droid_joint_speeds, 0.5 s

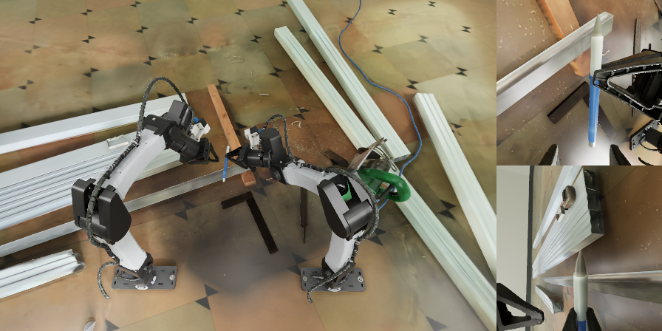R joints 31 104 62 15 -36 60, 370 38 158, 31 88 -37, 10 -41 -91, 9. L joints -20 98 90 -62 28 -19, 330 93 195, 12 -55 -83, -15 -83 53, 39. Camera -156 -33 932, 53 1 -85, 1 -100 0

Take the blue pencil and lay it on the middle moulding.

[0.00, 0.00, 0.00, 0.00, 0.00, 0.00, 1.00, -0.11, 0.12, -0.15, 0.23, -0.05, -0.07, 0.59]
